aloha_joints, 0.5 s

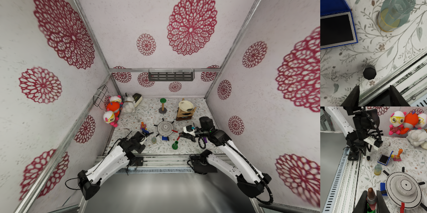R joints 28 45 53 -47 -52 -36, 116 -88 286, 5 91 -40, 100 -2 8, 12. L joints -40 39 32 -67 2 -2, 99 215 84, 20 -21 -96, -62 -78 4, 43. Camera -129 58 897, 64 0 -77, -1 -100 -1
[-0.691, 0.681, 0.552, -1.162, 0.031, -0.042, 0.47, 0.497, 0.789, 0.918, -0.816, -0.903, -0.627, 0.13]

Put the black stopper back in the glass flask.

[-0.696, 0.694, 0.530, -1.159, -0.007, -0.043, 0.48, 0.501, 0.765, 0.823, -0.765, -0.929, -0.632, 0.00]
